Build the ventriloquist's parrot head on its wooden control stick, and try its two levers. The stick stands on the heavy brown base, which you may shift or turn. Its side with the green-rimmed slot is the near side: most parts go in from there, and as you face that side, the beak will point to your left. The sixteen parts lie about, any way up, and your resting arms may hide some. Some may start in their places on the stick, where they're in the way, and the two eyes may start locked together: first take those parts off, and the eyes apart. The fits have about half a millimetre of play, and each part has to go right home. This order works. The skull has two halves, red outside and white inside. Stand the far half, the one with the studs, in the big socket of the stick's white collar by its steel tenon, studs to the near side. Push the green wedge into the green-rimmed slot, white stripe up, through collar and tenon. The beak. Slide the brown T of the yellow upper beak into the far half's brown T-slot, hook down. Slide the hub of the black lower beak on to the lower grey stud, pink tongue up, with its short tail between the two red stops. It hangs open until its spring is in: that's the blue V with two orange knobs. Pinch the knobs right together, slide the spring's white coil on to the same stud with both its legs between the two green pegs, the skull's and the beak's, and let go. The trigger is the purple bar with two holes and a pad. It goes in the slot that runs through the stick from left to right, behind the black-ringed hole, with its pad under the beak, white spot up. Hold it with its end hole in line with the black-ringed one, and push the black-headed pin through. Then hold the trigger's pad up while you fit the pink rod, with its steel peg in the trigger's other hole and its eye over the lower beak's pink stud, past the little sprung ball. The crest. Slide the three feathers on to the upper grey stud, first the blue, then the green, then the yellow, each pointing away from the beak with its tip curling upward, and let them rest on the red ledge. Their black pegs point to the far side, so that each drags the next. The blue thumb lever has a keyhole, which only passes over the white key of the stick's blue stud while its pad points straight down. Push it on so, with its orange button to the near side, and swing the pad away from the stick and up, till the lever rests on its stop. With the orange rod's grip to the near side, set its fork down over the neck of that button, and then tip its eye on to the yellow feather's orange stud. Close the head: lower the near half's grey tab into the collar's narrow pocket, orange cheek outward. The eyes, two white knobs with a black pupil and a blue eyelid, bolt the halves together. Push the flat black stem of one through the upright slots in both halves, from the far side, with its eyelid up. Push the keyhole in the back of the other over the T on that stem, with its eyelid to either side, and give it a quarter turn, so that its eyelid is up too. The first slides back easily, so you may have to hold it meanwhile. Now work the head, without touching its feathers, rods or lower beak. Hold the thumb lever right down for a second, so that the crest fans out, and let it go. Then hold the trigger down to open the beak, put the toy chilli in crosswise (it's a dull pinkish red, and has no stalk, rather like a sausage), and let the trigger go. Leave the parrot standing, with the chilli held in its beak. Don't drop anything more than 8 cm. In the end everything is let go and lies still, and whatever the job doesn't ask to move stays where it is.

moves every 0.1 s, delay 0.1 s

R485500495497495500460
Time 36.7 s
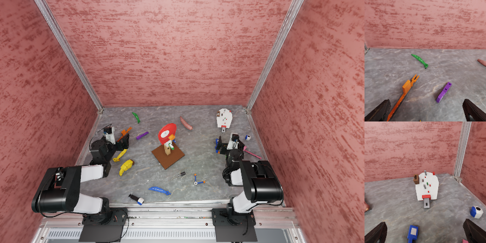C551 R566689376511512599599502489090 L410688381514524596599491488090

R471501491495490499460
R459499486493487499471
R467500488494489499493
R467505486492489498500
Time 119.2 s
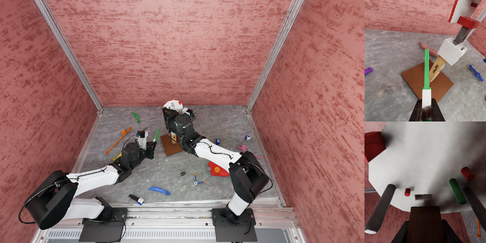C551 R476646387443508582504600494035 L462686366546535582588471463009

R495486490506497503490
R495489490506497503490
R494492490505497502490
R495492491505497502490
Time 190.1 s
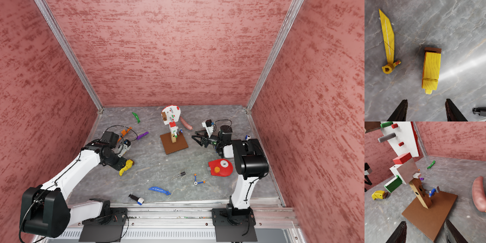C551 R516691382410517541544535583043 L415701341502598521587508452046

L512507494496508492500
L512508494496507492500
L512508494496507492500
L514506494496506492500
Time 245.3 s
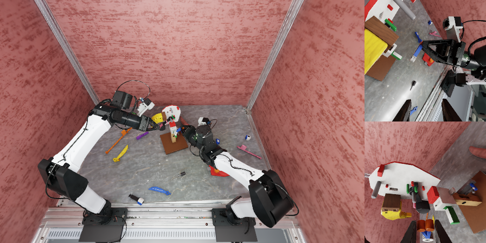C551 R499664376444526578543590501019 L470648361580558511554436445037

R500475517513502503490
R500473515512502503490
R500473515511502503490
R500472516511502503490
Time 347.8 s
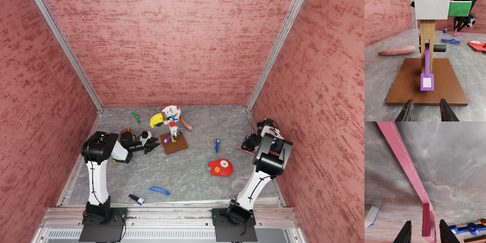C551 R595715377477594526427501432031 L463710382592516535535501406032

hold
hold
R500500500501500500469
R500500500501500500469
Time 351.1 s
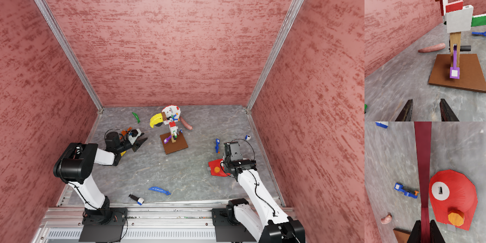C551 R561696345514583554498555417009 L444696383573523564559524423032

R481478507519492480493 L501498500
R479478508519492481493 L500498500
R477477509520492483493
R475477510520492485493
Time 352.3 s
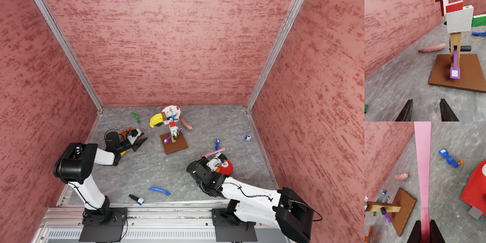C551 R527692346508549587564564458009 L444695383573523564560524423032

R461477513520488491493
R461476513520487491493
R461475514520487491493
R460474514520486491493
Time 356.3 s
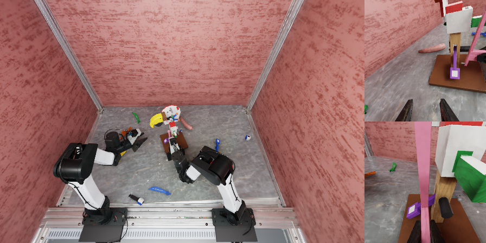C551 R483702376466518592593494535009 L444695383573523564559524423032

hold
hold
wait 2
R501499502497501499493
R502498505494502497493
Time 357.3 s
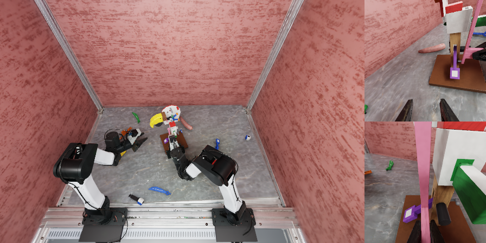C551 R483701379468522592594493534009 L444695383573523564559524423032

R501498500
R501496500
R501495500
R501494500
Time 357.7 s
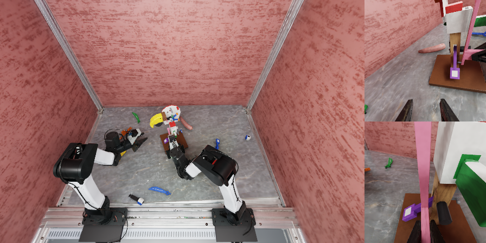C551 R483702379469525592594492534009 L444695383573523564559524423032

R501493500
R500493500
R500493500
R500496500
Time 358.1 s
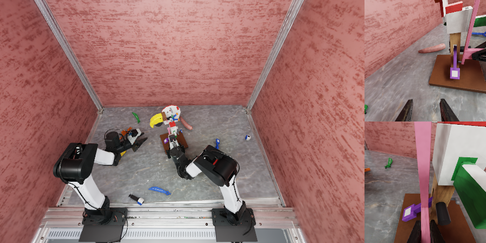C551 R483701379469525592594493534009 L444695383573523564559524423032

hold
hold
hold
hold
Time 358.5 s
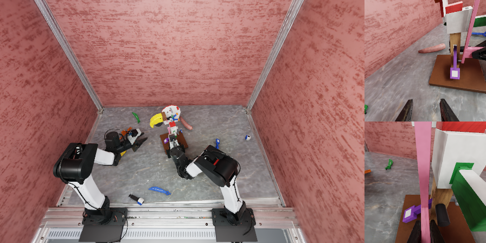C551 R483701379469525592594494534009 L444695383573523564559524423032

R498499498
R496499497501499501493
R496499497
R497499498
R499499501
R500498503501501501493
R500498502
R499497501
R500499501
R501500501
R500500501
R499501501
R499500501
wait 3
R500500501
hold
R500500501
R500500502
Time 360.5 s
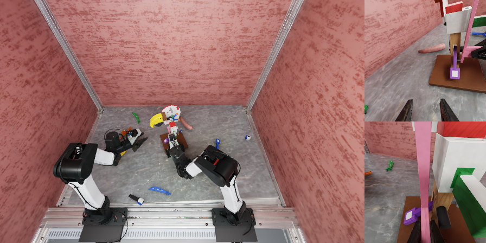C551 R482700379468524592594494534009 L444695383573523564559524423032

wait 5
R499500498
R498499494499499499493
R500500496
R503501500499501499493
R503501501
R501502500
R500502500
R500502500
R501503500
R501503500
R501503500
R501503500
R501503500
R502503500
R501503500
R501503500
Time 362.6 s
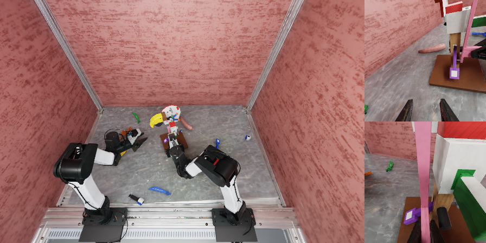C551 R482700379469524592594494534009 L444695383573523564559524423032

R501502500
R501501500
R501501501
R500500501
hold
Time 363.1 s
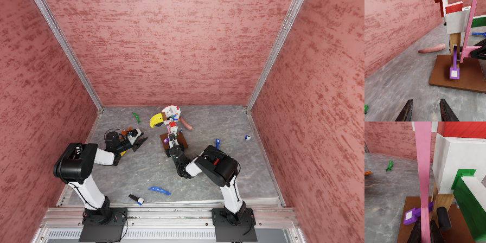C551 R482700379469525592594494533009 L444695383573523564559524423032

hold
hold
hold
R500500497
R498499493500499500493
R499499493
R501501496
R504502499
R503501499
R501501499
R501502499
R502502499
R501502499
R500502498
R501502499
R502502499
R501503499
R500503498
R501503499
R501502499
hold
R500501499
R500501499
R500500500
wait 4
R499500502
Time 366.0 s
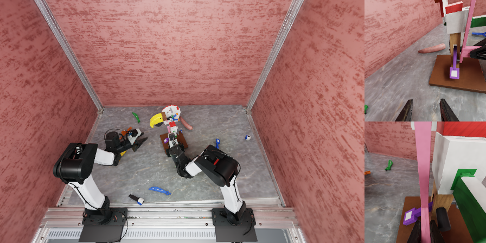C551 R482700380469525592594494533009 L444695383573523564559524423032

R498501503501500501493
R497500503
R498500503
R499500502
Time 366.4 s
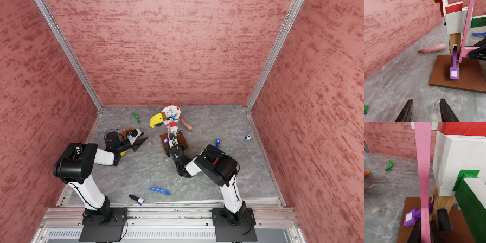C551 R482700380468525592594495534009 L444695383573523564559524423032

hold
hold
hold
R497498499 L506490492503499502500
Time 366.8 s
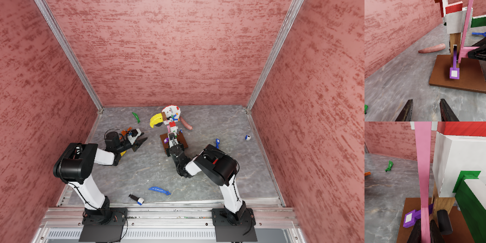C551 R482700381469524592594495534009 L444695383573523564559524423032

R495495498500499502493 L512479483507497504500
R494493497499499503493 L517472475510495506500
R494494496 L512483480507494505500
R494493495 L507488483506491505500
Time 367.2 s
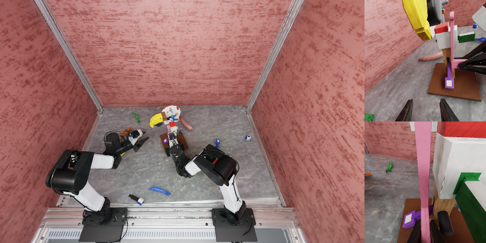C551 R482700381468524592594496533009 L450685378574517565558533426032

R495491495498499502493 L505490483505489506500
R495490496 L507484479508488507500
R496489496 L509479479509489507500
R496488495498499501493 L504486484507488507500
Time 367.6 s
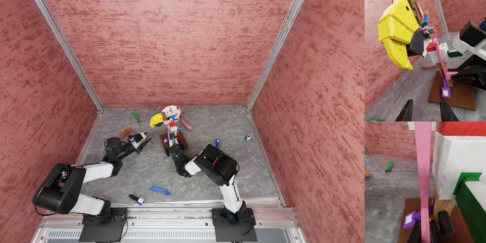C551 R482700381469525592594497533009 L455676371570512570560544433032

R496487495 L499497489503488507500
R496486495 L497504492501488507500
R496486495 L496507494499490506500
R496486495 L496508495499491506500
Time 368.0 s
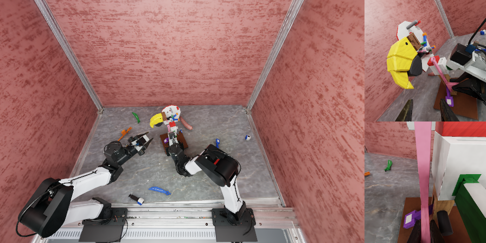C551 R482700381469527591594496533009 L458669366566507575562552441032

R495486496 L495510497498492505500
R496483497 L494513499497494504500
R496480497501499503493 L494515501496495503500
R497477498502499503493 L494515501496496503500
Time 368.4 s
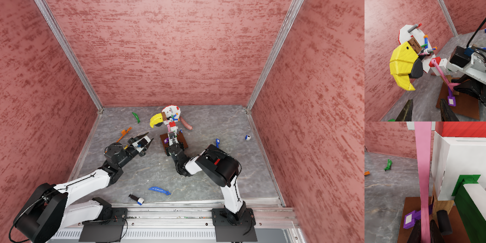C551 R482700381470528591594496533009 L459667364562507578563555445032

R497475499503499504493 L495514501497497503500
R497473500504500505493 L495514500497497502500
R496473499504500505493 L496511500497498502500
R496474499504500504493 L498507500
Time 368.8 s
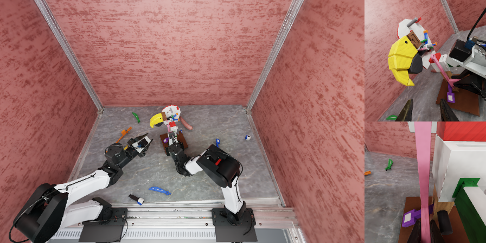C551 R482700381469528591594496533009 L458669364560509579563555446032

R497475499504500504493 L499503501
R497475500504500505493
R497475499504500505493
R497475499504500505493
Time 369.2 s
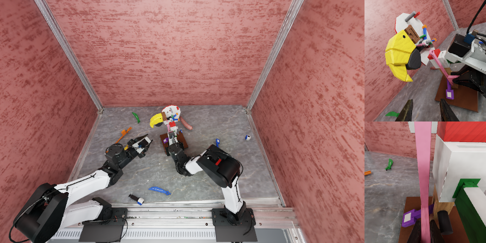C551 R482699380469529591594496534009 L457671364559511580563555445032

R498477500504501504493
R500485501503501503493
R501498501
R500507499
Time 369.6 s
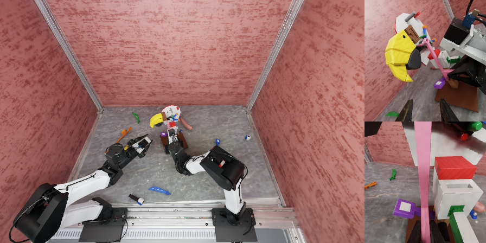C551 R481691381468523592594499533009 L457671364559511580563555445032

R499507499
R499507499
R499507499
R499507499
R499507499
R499507499
R499507499
R500506499
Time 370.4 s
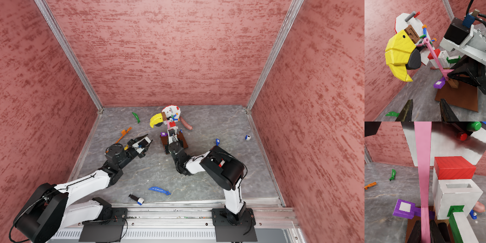C551 R481692381468523592594499533009 L457671364559511580563555445032

R500504499
R500503499
R500502499
R501502499
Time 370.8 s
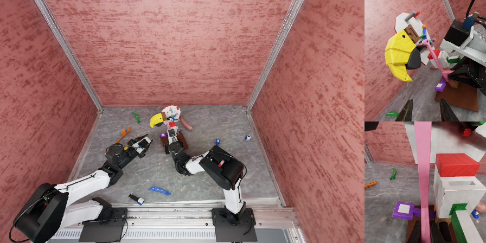C551 R481692381467523592594499534009 L457671364559511580563555445032

R501502499
R501502499
hold
hold
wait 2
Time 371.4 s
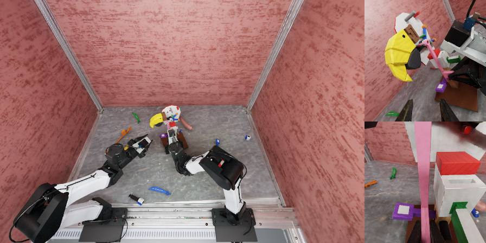C551 R481693380467524592594499534009 L457671364559511580563555445032

R500500500499500499493
R500500500498500499493
R500500500497500499493
R500498501
R500495501
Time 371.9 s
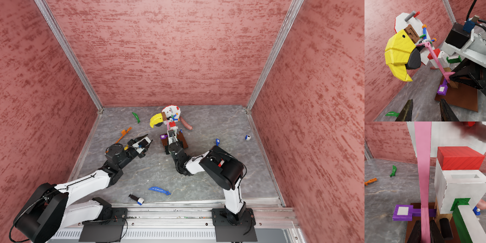C551 R481694380467526591594499534009 L457671364559511580563555445032

R500491502
R499489503
R499488503
R499488503
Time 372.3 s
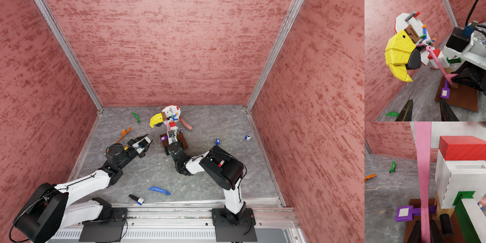C551 R481696380467529590594498535009 L457671364559511580563555445032

R500490503
R500492502502501501493
R500494502
R500494502
